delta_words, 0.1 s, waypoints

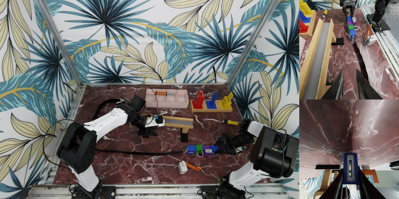R 371 820 323, -57 82 0, -1 -1 -100, 30. L 41 729 377, 73 67 -12, -16 -1 -99, 29. Camera 865, 1 77 63, 100 -1 0

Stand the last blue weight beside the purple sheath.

R right 4 down 7 away 1 ccw 1 tipright 1 close 30 L right 0 tipaway 0 open 1
